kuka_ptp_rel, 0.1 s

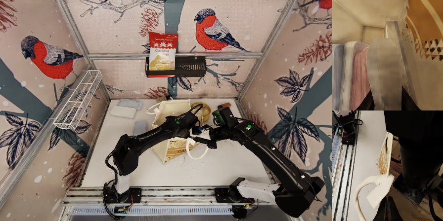R joints 33 69 77 -63 -32 -49, 191 -80 275, 11 70 -70, 99 -3 12, 4. L joints -53 108 95 -49 -7 -8, 297 -54 153, 36 -27 -89, -67 -74 -5, 33. Camera -124 58 887, 64 1 -77, 0 -100 -1

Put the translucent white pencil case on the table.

R: PTP_REL {A1 0.38, A2 0.13, A3 0.14, A4 -0.15, A5 0.46, A6 0.08}
R: GRIP(0.0)
L: PTP_REL {A1 -0.05, A2 0.07, A3 0.11, A4 -0.10, A5 -0.30, A6 -0.13}
L: GRIP(31.8)
